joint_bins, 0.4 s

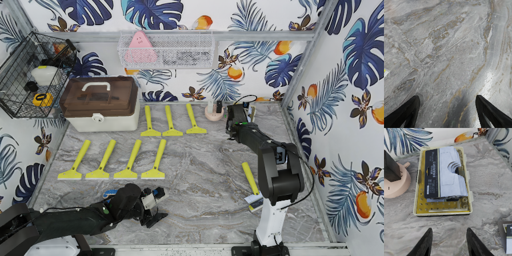R joints 9 110 76 -16 23 21, 500 -290 97, 65 -29 -71, -37 -93 4, 46. L joints -49 72 15 16 12 10, 172 51 33, 33 -69 -65, -90 -43 0, 77. Camera -128 -61 883, 62 -1 -78, -1 -100 0

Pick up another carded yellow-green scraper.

126 102 89 137 130 132 129 129 128 129 127 129 128 215
